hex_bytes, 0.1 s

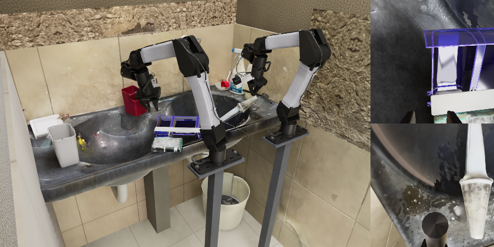R 325 537 1260, -4 99 13, -26 -14 95, 8. L -142 546 1112, 18 96 19, 98 -15 -14, 30. Camera 663, 0 49 87, 100 0 0

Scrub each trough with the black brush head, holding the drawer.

77680D86A8257507CDFFF800800800800800800ABA
